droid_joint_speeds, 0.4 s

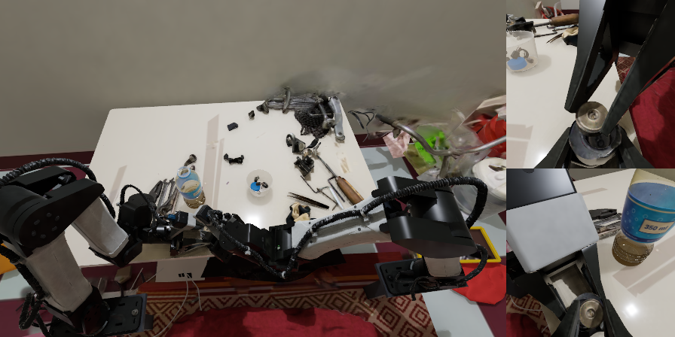R joints 80 123 70 20 23 13, 164 131 66, 53 69 -49, 80 -60 2, 22. L joints -29 111 13 63 59 31, 165 142 25, -5 -95 -29, -100 5 1, 39. Camera -77 43 691, 55 -7 -83, -12 -99 0

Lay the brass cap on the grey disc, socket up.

[0.00, 0.00, 0.00, 0.00, 0.00, 0.00, 0.83, 0.00, 0.00, 0.00, 0.00, 0.00, 0.00, 0.64]
